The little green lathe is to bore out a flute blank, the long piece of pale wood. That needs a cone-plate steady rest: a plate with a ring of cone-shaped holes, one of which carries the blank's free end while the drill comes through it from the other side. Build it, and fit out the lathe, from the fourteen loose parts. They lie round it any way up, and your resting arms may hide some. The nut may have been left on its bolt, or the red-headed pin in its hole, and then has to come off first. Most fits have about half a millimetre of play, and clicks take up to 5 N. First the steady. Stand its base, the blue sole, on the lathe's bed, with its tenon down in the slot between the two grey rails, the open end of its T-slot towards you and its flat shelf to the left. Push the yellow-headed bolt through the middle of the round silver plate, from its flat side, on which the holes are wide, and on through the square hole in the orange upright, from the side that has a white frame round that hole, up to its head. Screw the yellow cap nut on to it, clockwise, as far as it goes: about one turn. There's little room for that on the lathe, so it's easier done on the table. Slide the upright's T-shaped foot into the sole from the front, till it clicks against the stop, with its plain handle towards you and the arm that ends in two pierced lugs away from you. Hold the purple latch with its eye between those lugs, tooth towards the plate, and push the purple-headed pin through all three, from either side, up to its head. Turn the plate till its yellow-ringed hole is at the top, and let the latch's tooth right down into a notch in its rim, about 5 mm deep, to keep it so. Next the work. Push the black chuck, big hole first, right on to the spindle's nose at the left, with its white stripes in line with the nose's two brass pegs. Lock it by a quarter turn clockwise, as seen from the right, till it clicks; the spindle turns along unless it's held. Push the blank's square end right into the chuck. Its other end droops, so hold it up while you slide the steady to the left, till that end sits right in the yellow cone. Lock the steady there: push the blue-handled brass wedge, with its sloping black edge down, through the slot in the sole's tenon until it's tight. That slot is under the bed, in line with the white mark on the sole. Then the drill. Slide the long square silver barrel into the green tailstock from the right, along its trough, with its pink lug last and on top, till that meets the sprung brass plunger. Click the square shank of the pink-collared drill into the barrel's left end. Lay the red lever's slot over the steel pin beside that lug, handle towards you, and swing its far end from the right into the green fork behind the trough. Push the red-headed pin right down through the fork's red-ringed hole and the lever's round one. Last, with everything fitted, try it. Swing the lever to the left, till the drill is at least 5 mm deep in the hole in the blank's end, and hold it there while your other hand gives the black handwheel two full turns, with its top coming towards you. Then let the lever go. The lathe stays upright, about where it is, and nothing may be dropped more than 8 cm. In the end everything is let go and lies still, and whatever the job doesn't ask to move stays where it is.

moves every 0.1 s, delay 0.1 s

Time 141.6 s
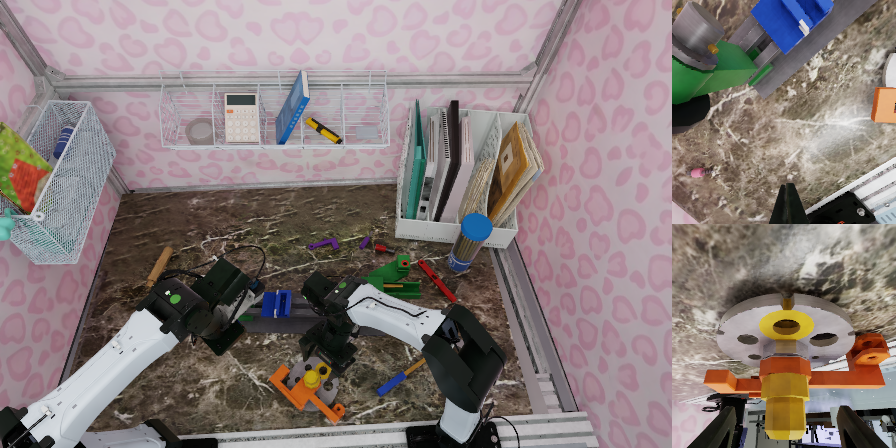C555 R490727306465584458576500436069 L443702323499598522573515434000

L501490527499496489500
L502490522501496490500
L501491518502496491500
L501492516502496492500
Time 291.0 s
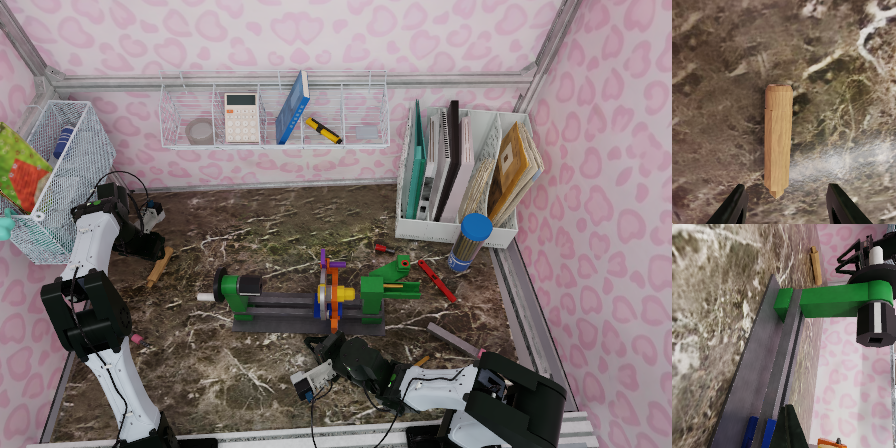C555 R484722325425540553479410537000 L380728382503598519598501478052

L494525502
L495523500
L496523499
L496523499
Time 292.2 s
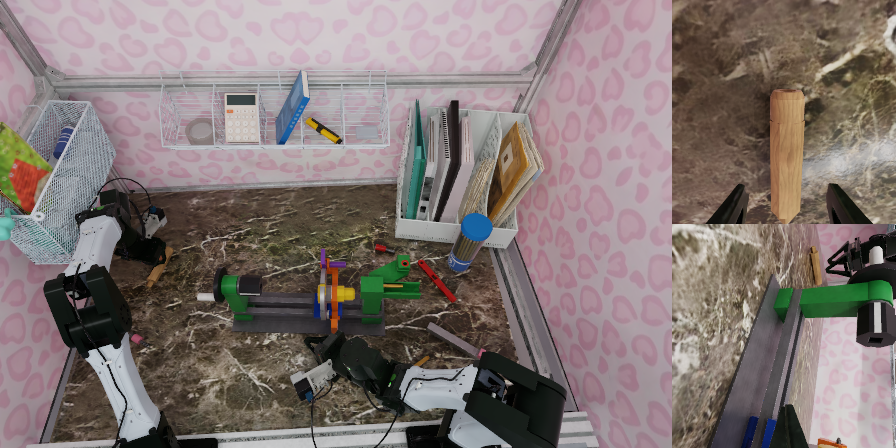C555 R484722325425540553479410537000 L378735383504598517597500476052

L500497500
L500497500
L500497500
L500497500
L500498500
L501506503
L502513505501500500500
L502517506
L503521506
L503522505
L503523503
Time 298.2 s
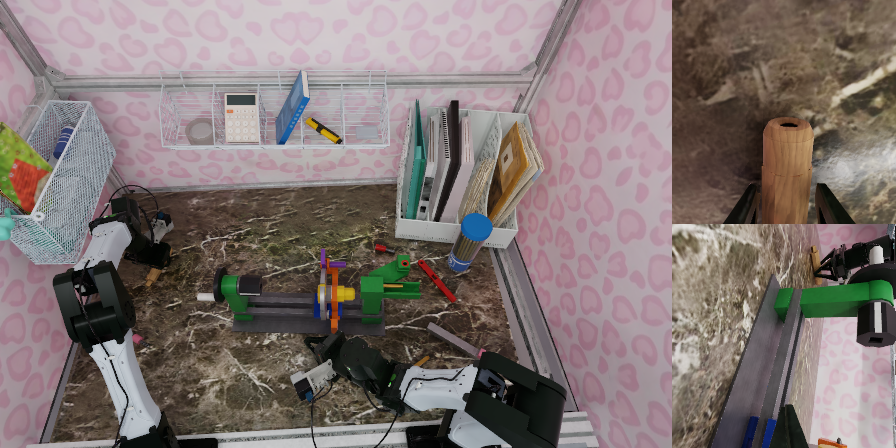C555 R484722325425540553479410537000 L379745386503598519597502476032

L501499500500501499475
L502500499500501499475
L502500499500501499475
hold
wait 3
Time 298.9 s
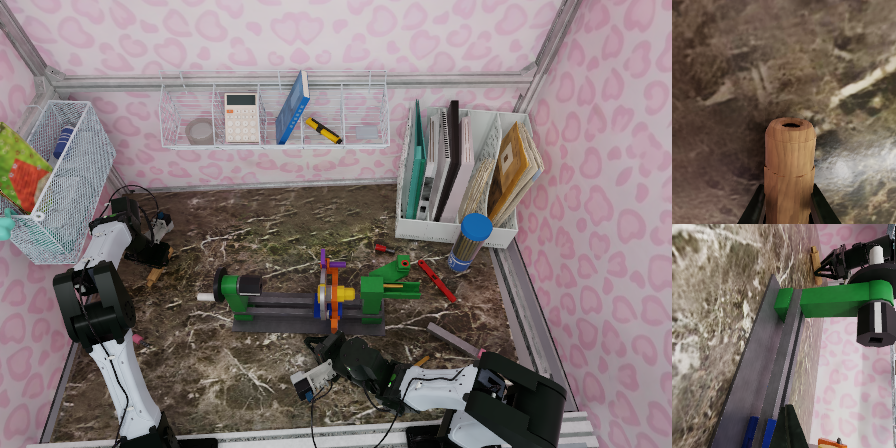C555 R484722325425540553479410537000 L379745386503598519597501476026

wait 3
L501492498
L503485498
L504477498
L505470497
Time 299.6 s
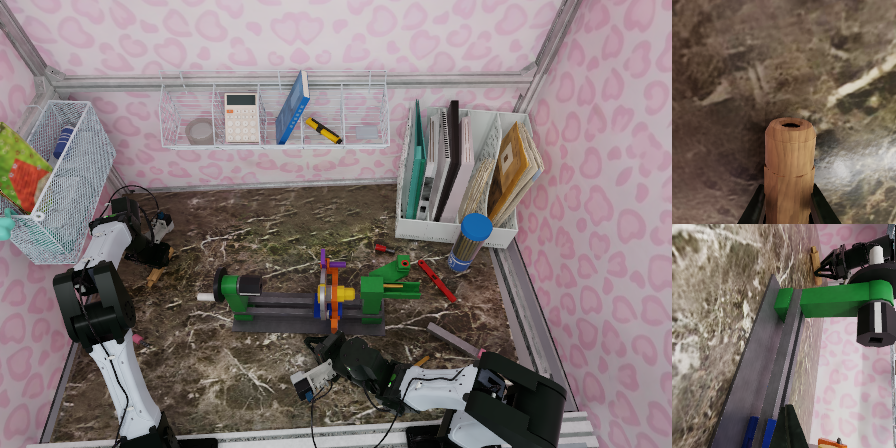C555 R484722325425540553479410537000 L379745385504598518597500476026

L517453501502505502490
L530437507505512503490
L544428512507518505490
L552427510507522506490
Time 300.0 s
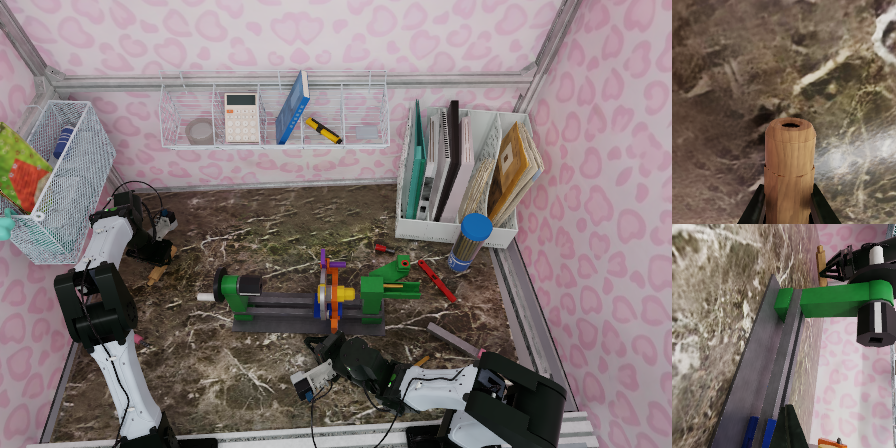C555 R484722325425540553479410537000 L385738385506599516595499470026

L553434502505523506490
L551442496504524507490
L549447489504523508490
L549447487505523509490
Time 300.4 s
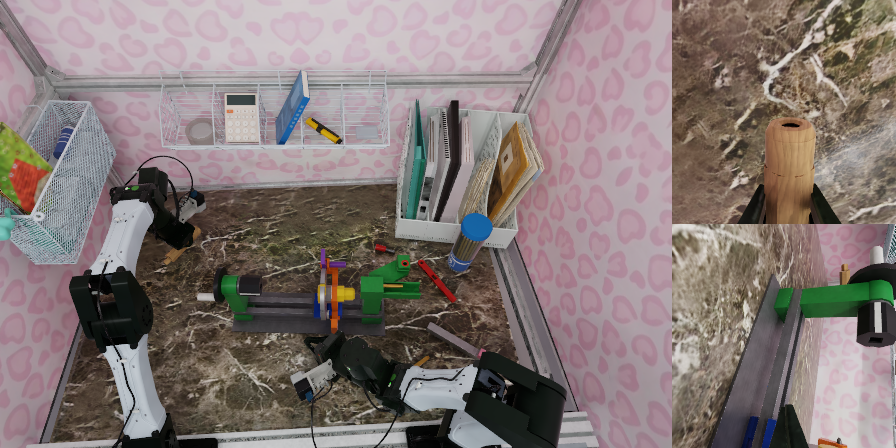C555 R484722325425540553479410537000 L404721388507598519584504447026

L543449487506521509490
L537452489508519508490
L530457489507516507490
L529460488508515507490
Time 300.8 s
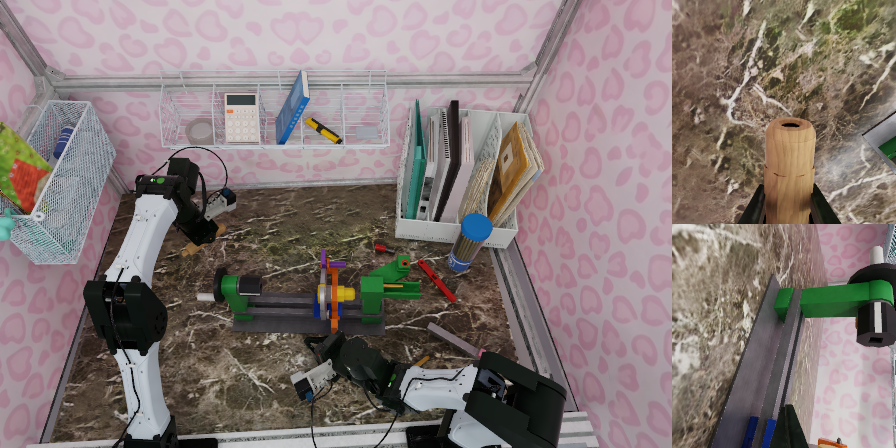C555 R484722325425540553479410537000 L422711385507598519569509428026

L528461488509515507490
L529461487509515507490
L532461485510515507490
L531463485511515507490
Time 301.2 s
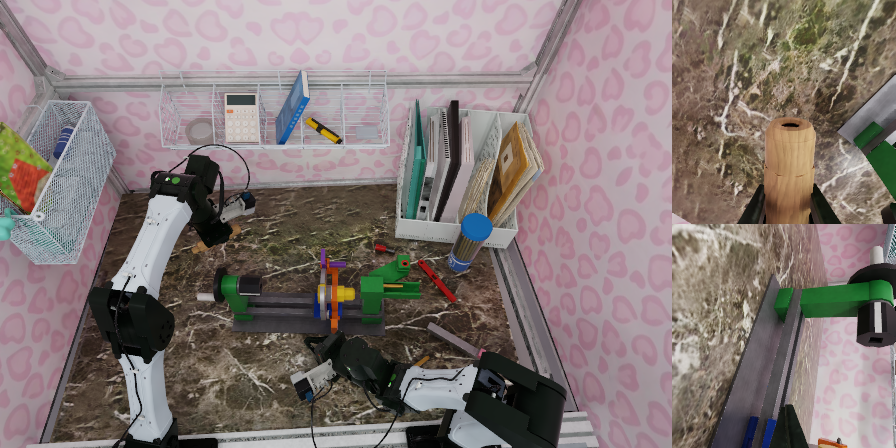C555 R484722325425540553479410537000 L433704380506598521555514418026

L529464485511514506490
L528466484512514506490
L528469482511514506490
L526473482511513506490
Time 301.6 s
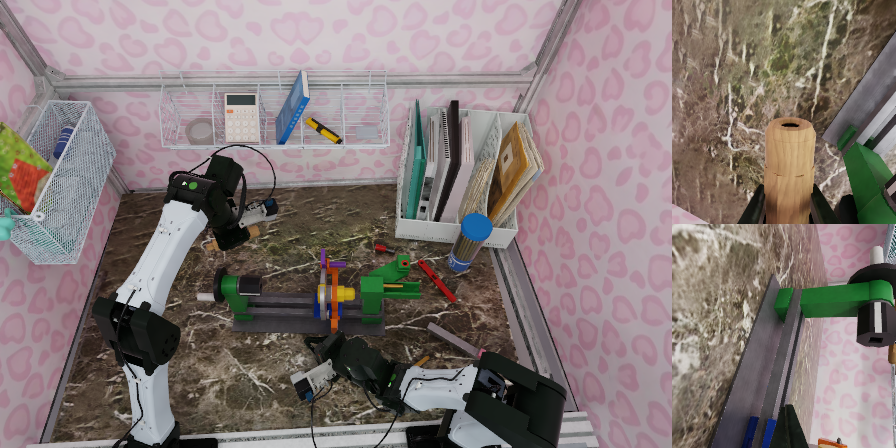C555 R484722325425540553479410537000 L446696375506596527539522411026

L528473483513513506490
L528474483514513505490
L526474486515512504490
L527475486517511503490
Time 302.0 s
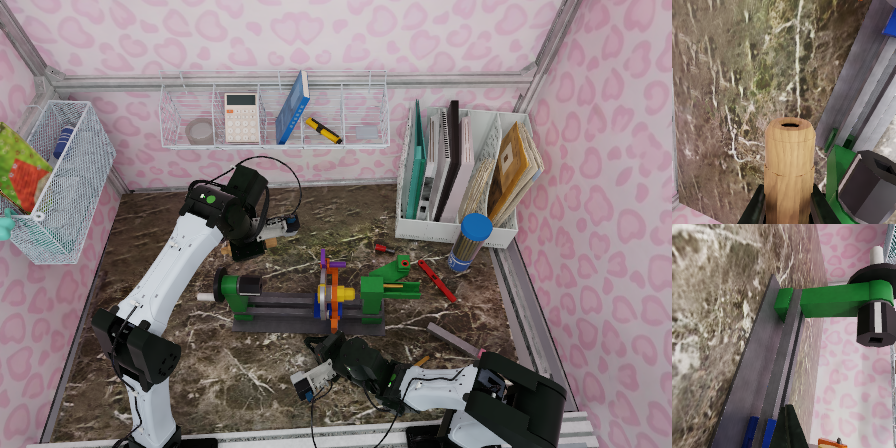C555 R484722325425540553479410537000 L457692367506595531523529407026

L528477485519511503490
L526479487519510502490
L528481487521509500490
L527484488523509498490
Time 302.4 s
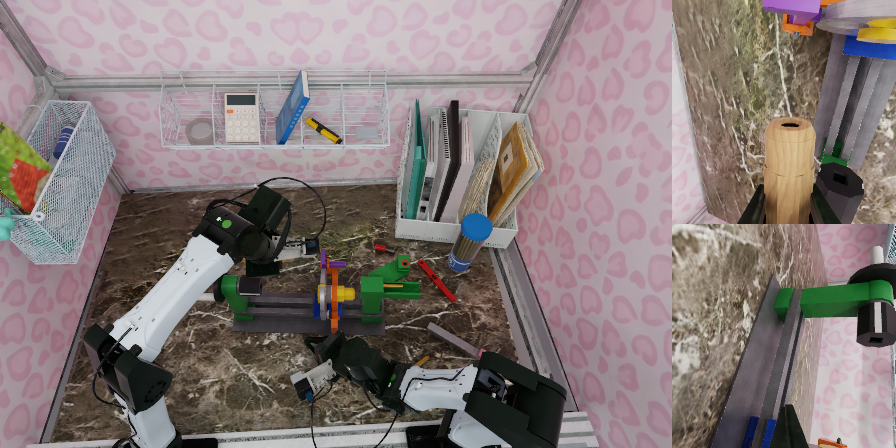C555 R484722325425540553479410537000 L467691359508592539507538408026

L523486491522507497490
L522491492524505495490
L520494496524503493490
L516498496523501492490
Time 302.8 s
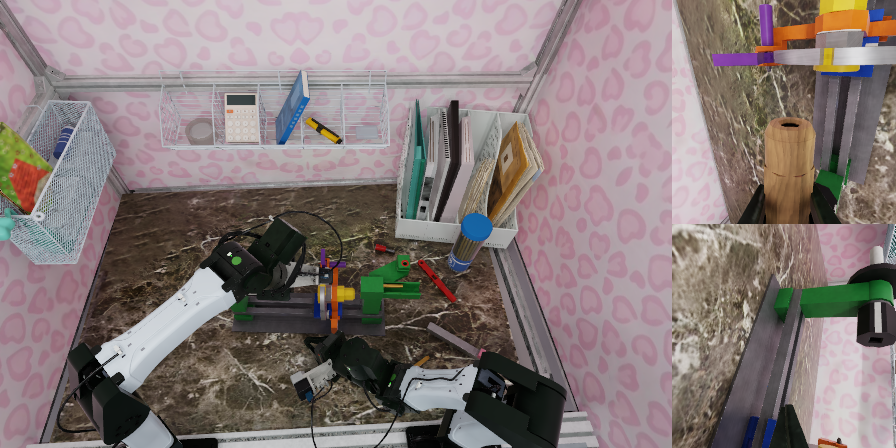C555 R484722325425540553479410537000 L474694350512587549495549413026

L516491502521500491490
L513488509519498490490
L510486513517497491490
L507489512515497492490
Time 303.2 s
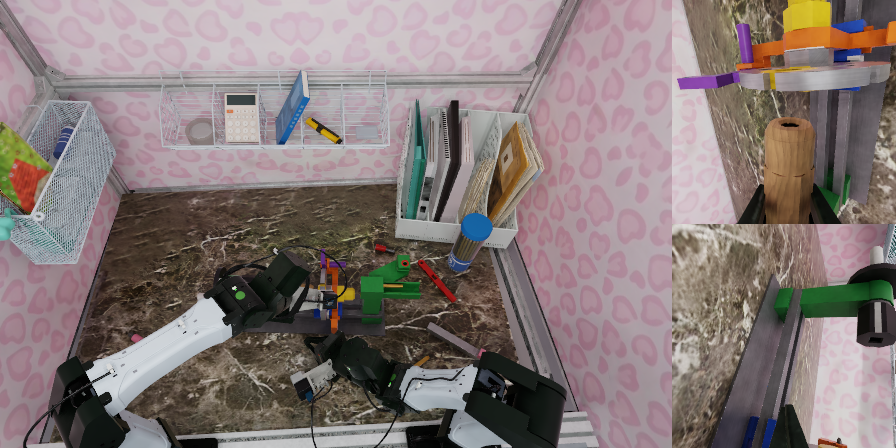C555 R484722325425540553479410537000 L477700346516581557492558419026

L506489511514497492490
L506487510513498493490
L506485509512498493490
L506484509512498493490
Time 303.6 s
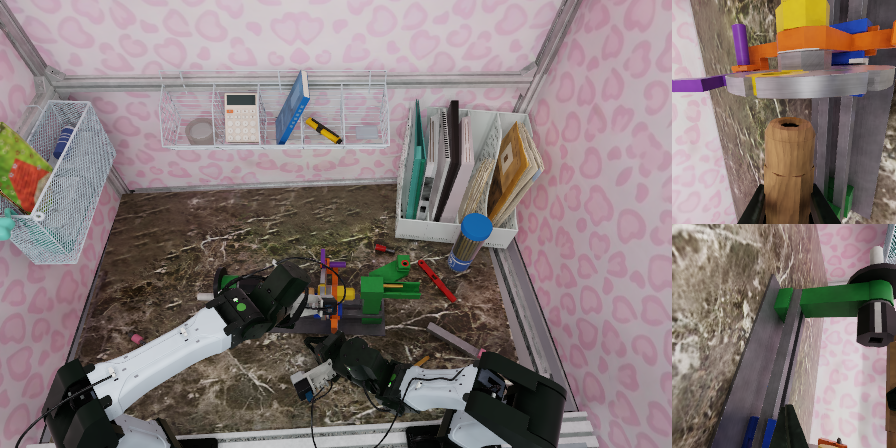C555 R484722325425540553479410537000 L477704346517577561493563422026

L505486508511498493490
L504486508510497494490
L504483509510497494490
L505480509509497494490
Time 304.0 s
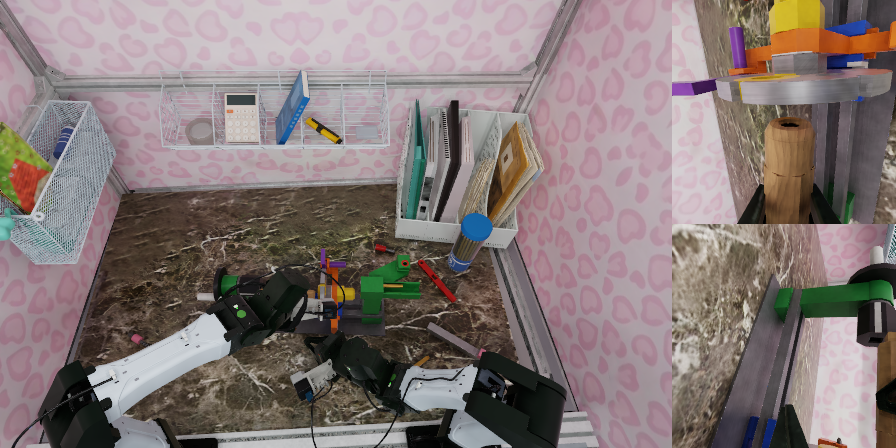C555 R484722325425540553479410537000 L478706345518575563493565424026

L504480509508497494490
L503479509508497495490
L503480508508497495490
L502482507507498496490
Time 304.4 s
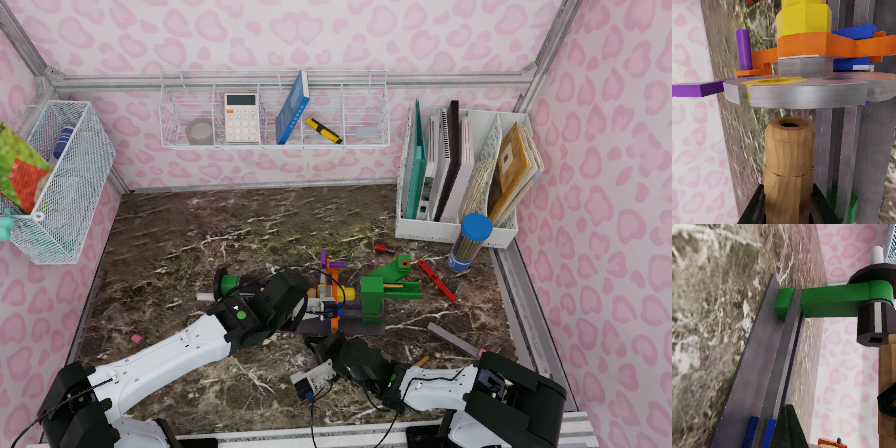C555 R484722325425540553479410537000 L478705346519573565495567426026

L502487505505498497490
L501494504502499498490
L501498502
hold
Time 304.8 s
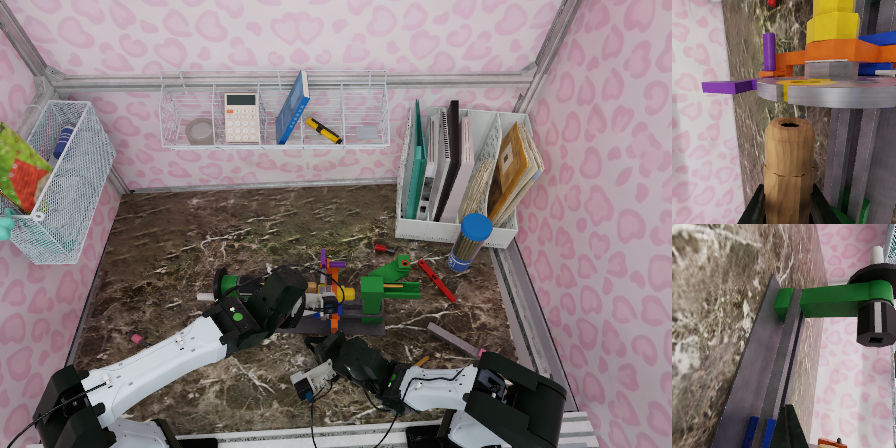C555 R484722325425540553479410537000 L479701348520569569498571430026

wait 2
L500505504
L500509506
L501513507499500500490
L500518508
L499520505497500502490
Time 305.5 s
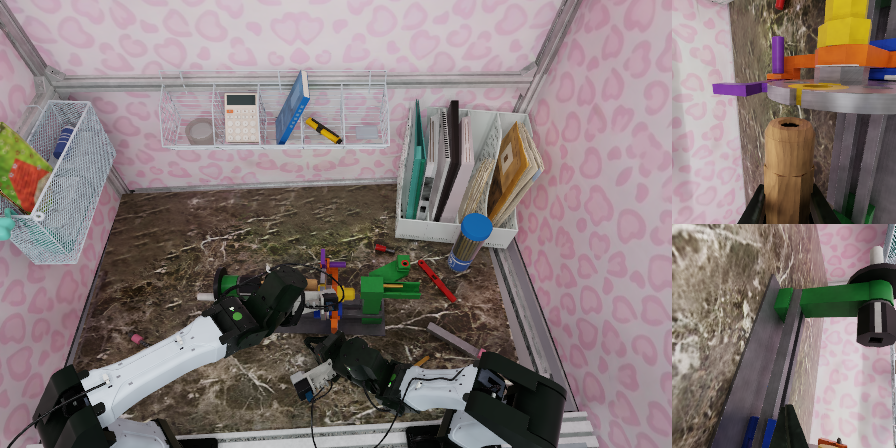C555 R484722325425540553479410537000 L479700349521567571500573431026

L499524504497501503490
L499524503497501504490
L499522503497501503490
L499522503496501503490
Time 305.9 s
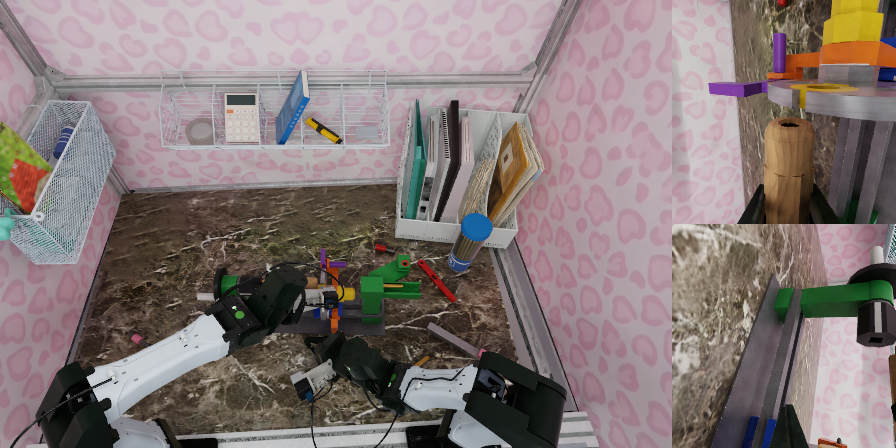C555 R484722325425540553479410537000 L479702351521567571501573431026

L498522503496501503490
L498523503496502503490
L498523502497502504490
L499521501497502504490
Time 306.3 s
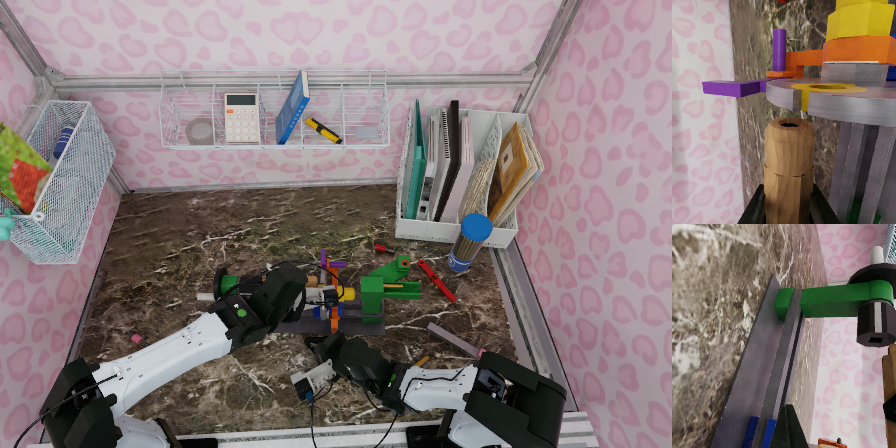C555 R484722325425540553479410537000 L479703352520567572501573431026

L499519500497502503490
L499517499497502503490
L499517499496501503490
L498517499496501503490
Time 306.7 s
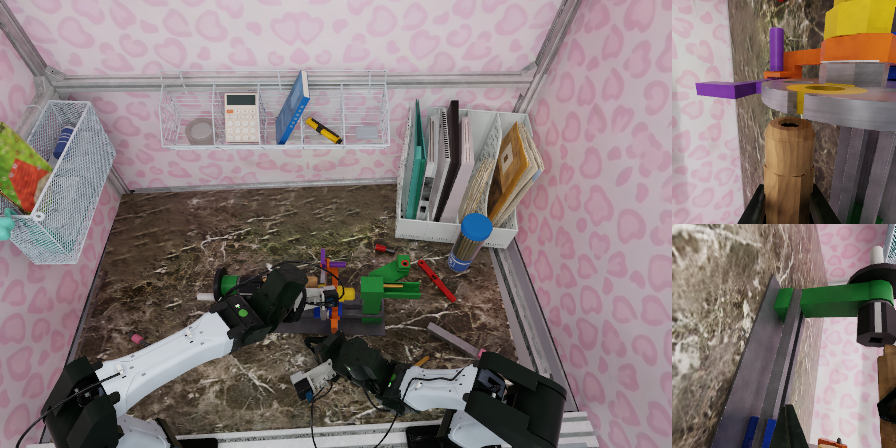C555 R484722325425540553479410537000 L479704352520567572500573432026

L498517499496501503490
L498514498497501502490
L499509498498501502490
L500504499
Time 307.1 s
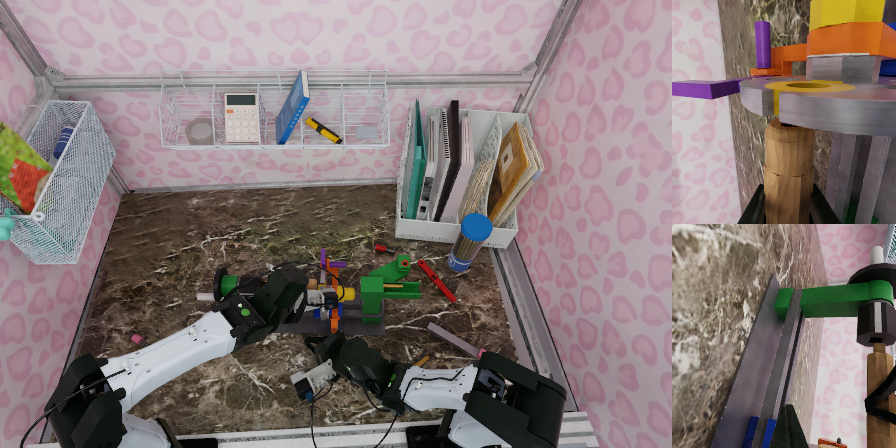C555 R484722325425540553479410537000 L478708352519569570499571430026

hold
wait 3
L499499501499500499490
L498499501
L497500501
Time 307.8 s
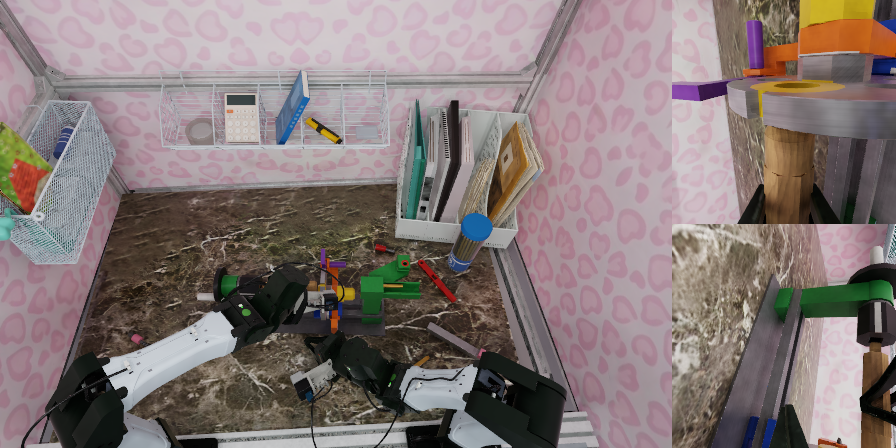C555 R484722325425540553479410537000 L478709352519570569498570429026

L496499500
L496499499
L495499498499500500490
L494499498
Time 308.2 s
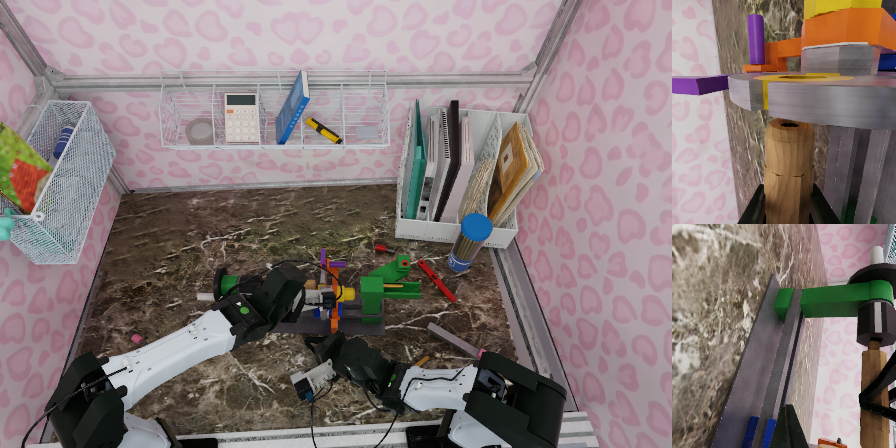C555 R484722325425540553479410537000 L477709353519570568498570428026

L493498497
L492498497
L491498497
L491496498
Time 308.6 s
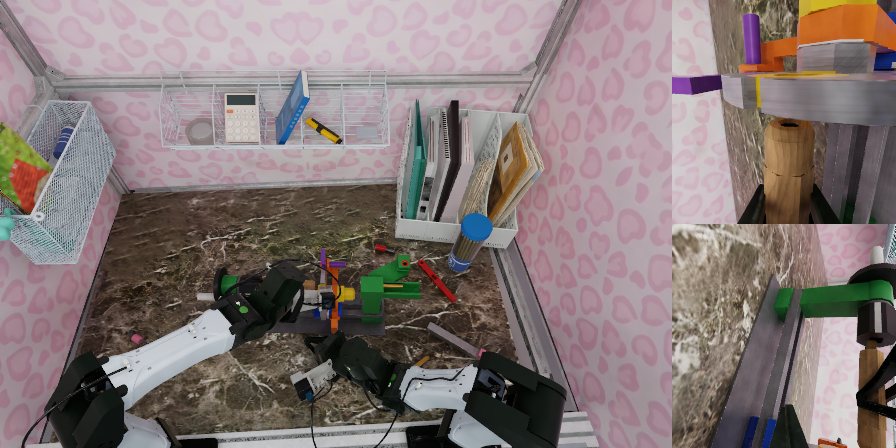C555 R484722325425540553479410537000 L477710353520571567498569427026

L491495498
L491494499
L491494499
L491495499
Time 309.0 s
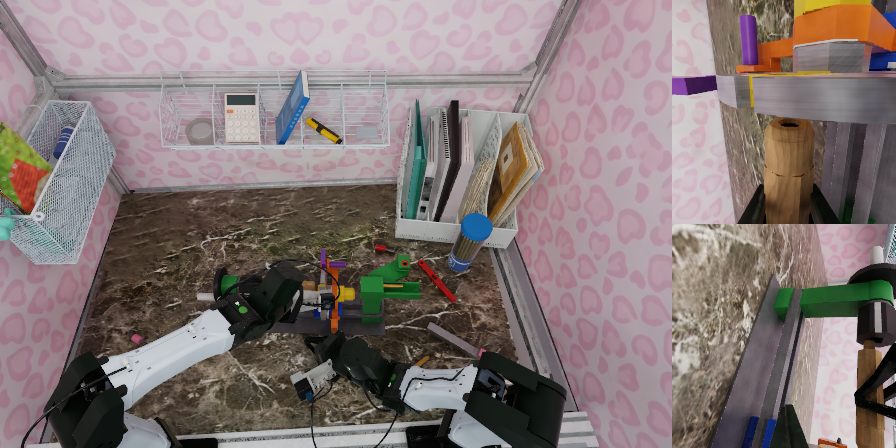C555 R484722325425540553479410537000 L477710352521572567498568427026

L491494499
L492495499
L492497500501498502490
L492499501501498503490
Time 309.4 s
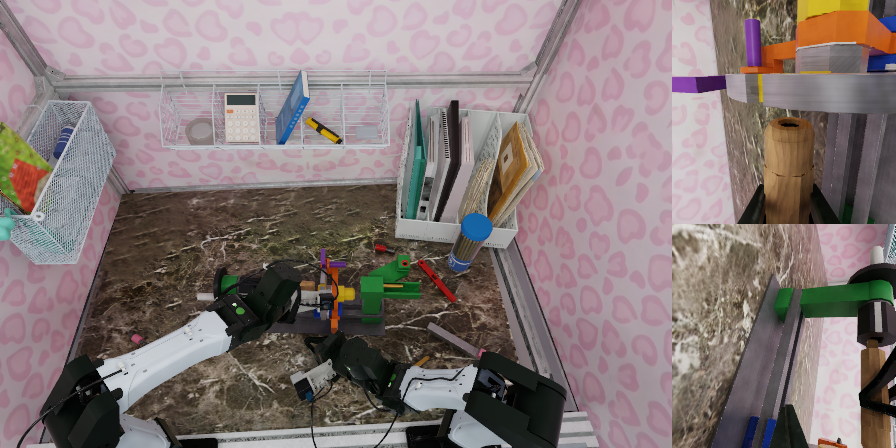C555 R484722325425540553479410537000 L477709352522571567498569428026

L494502501500498503490
L496502501
L502501500
L505500499
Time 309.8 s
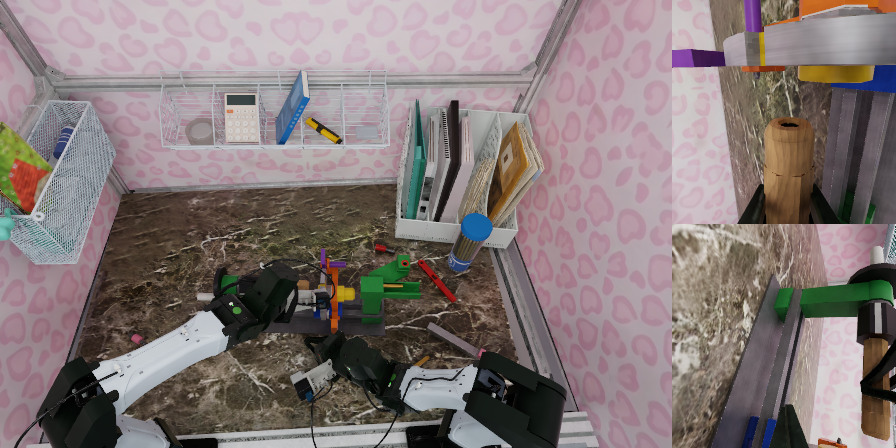C555 R484722325425540553479410537000 L474709352517571568498569428026

L507500499
L507500499
L507500499
L506500499
L505500500
L505500500
L504500501
L504500501
L503500500
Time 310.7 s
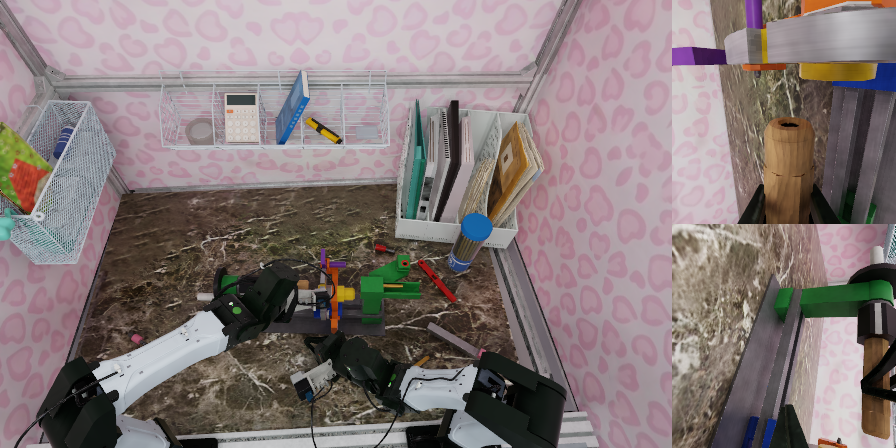C555 R484722325425540553479410537000 L474709352517571568498569428026

L503500501
R507510497498503494500 L502500500
R515521494496507488500 L501499499500502499490
R522528488495509482500 L500499499
R526529483495509480500 L499499498500503498490
R535522482496510478500 L499499497500504498490
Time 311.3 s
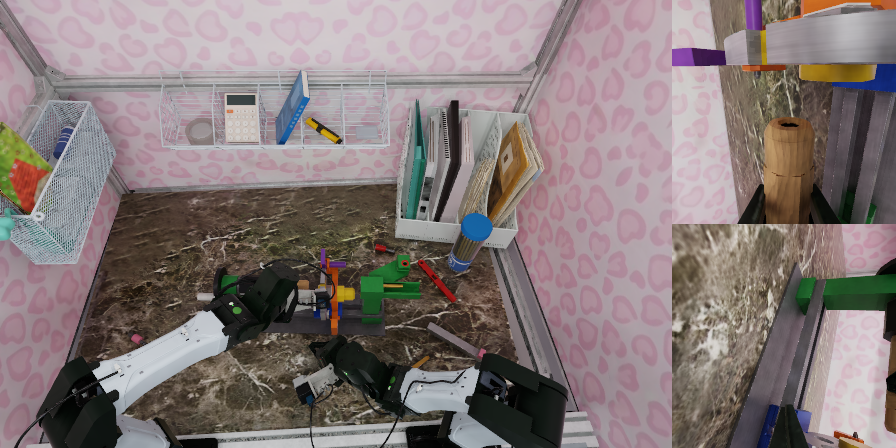C555 R487727322432549555470414541000 L474709352518571568498569428026

R544517483497511477500 L499499496500505498490
R538511489499509481500 L499499496500504498490
R542510497500510483500 L499499497500503498490
R548511504501511484500 L499499497499503498490
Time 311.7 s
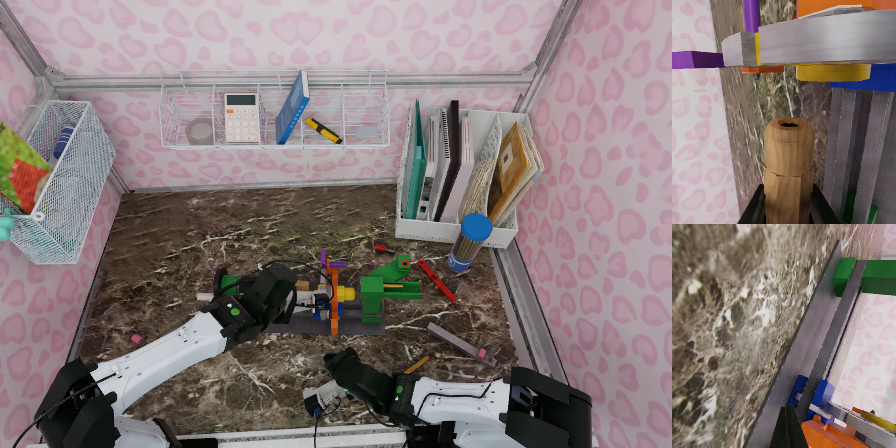C555 R497730318446560558459420544000 L474709352519571568497570428026

R545508505501510487500 L499499497499502498490
R538506517502509495500 L498499497499502498490
R531507529503508501500 L499499498
R523506532503505505500 L498500498
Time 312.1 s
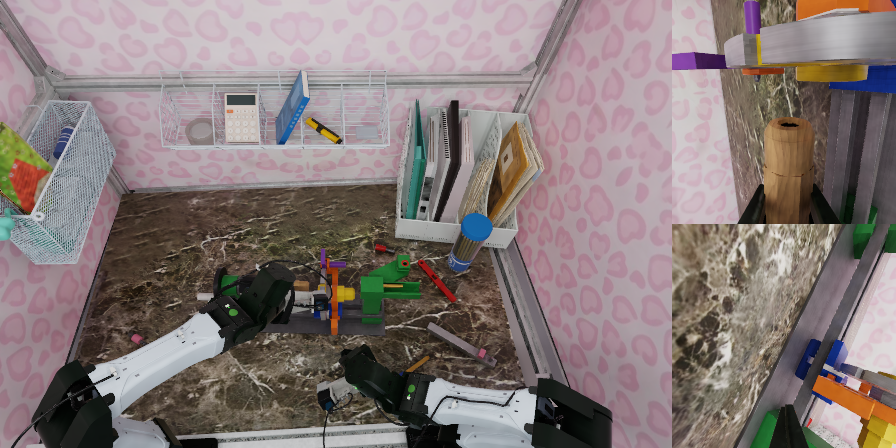C555 R508731322457563565458422548000 L474708352521571568497570428026

R508496533507501509500
R496489531510497511500 L498500499
R491486528511496512500
R491485523510496510500
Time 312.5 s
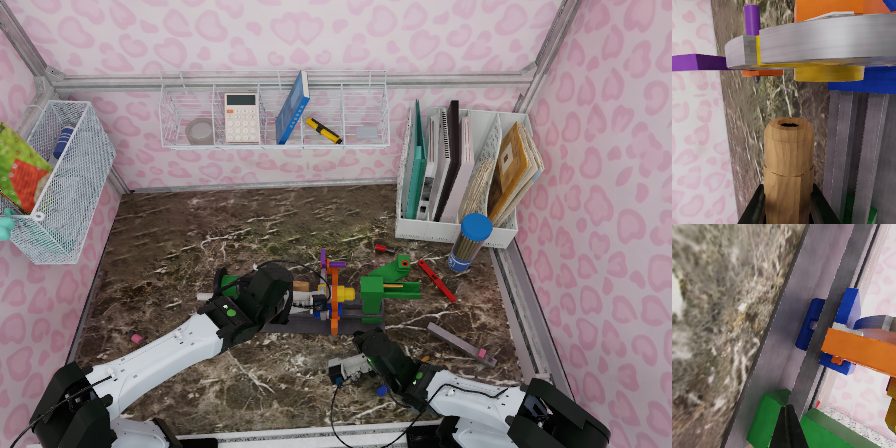C555 R514732333459558570467419548000 L474708351523571567497569428026

R490486519510496509500
R490489516509496507500
R492493514508497505500
R493494511507498504500
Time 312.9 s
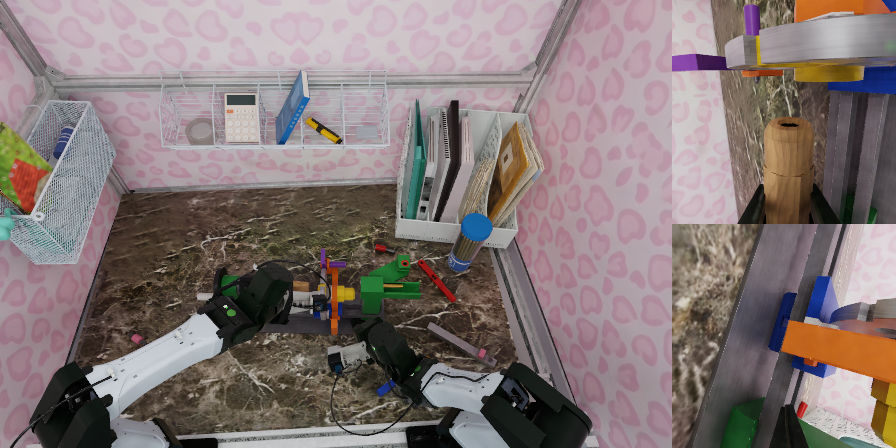C555 R512731340454551573473414543000 L474708351523571567497569428026

R495493509507498504500
R495493508506498503500
R496494508506499503500
R496495508505499503500
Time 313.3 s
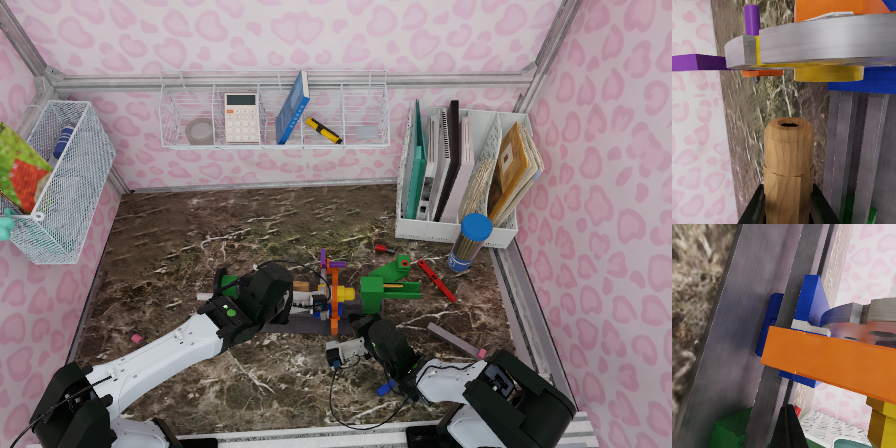C555 R510730343453547575476411540000 L474708351523571567497569428026

R497495507505499502500
R498494506505499502500
R498493503504498501500
R498495502503498501500
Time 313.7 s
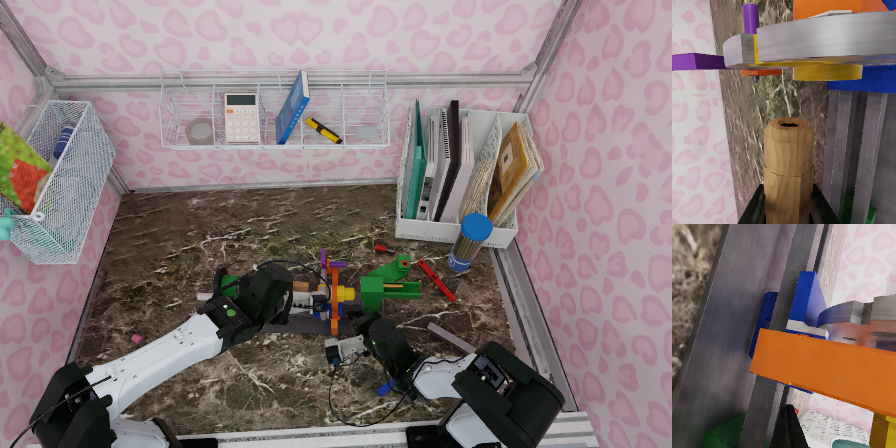C555 R510731345452544576477410538000 L474708351523571567497569428026

R498496501
R498496500
R499497500
hold
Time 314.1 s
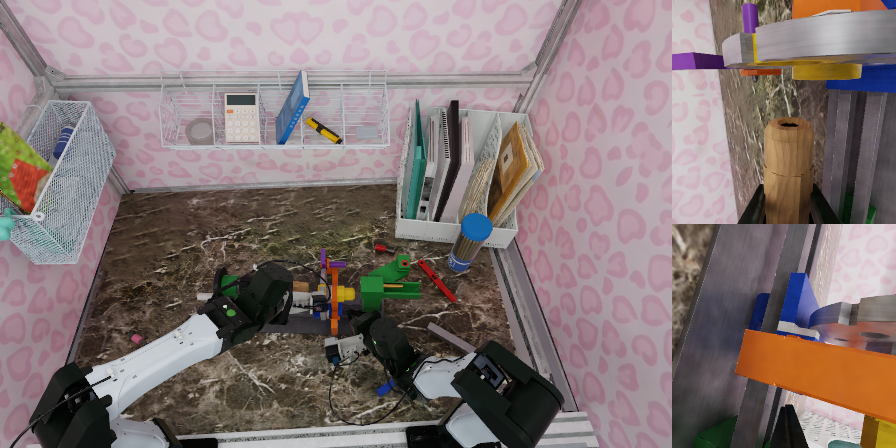C555 R510729345451542576478409536000 L474708351522571567496569428026

hold
hold
hold
R497501499
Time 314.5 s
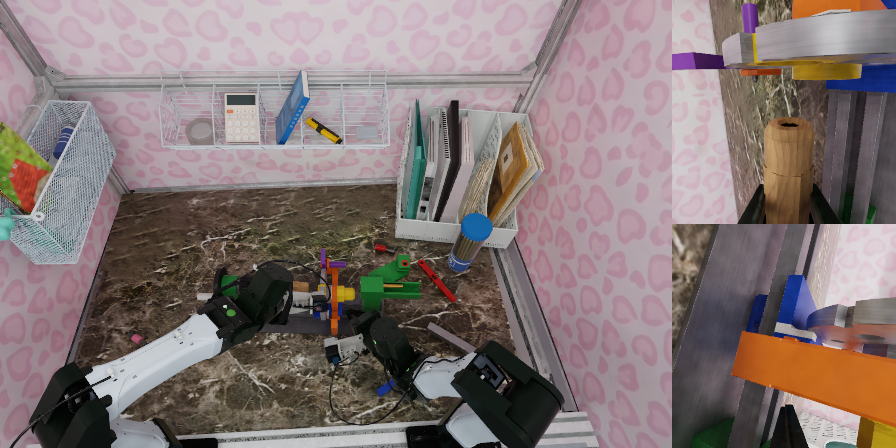C555 R509729345450542576477409535000 L474708351522571567496569428026

R494501499
R491501500
R488500500
R487498502
R486495504
R487496504501502502500
